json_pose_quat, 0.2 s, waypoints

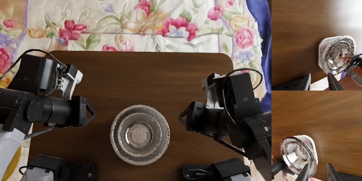R 154 -130 124, 21 38 -90, -18 -89 -42, 32. L 157 137 139, 9 -45 -89, 0 -89 45, 32. Camera 55 4 719, 28 1 -96, 2 -100 -1
{"right": {"position": [0.154, -0.130, 0.124], "rotation": [0.205, -0.969, 0.109, -0.083], "gripper": 0.032}, "left": {"position": [0.157, 0.137, 0.139], "rotation": [0.230, 0.972, 0.012, 0.044], "gripper": 0.032}}

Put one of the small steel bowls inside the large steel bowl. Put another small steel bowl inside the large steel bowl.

{"right": {"position": [0.149, -0.134, 0.136], "rotation": [0.219, -0.971, 0.073, -0.065], "gripper": 0.034}, "left": {"gripper": 0.033}}
